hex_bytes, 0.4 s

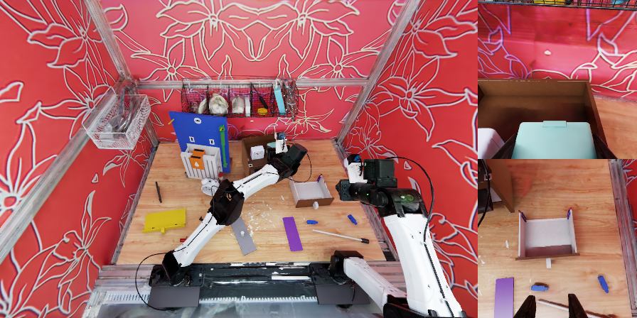R 369 594 383, -1 76 64, 100 0 1, 29. L 162 658 653, -20 26 95, 98 0 21, 58. Camera 862, -1 75 66, 100 1 0

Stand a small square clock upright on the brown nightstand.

800800800800800800AE27AC81E80E7F77A580270C
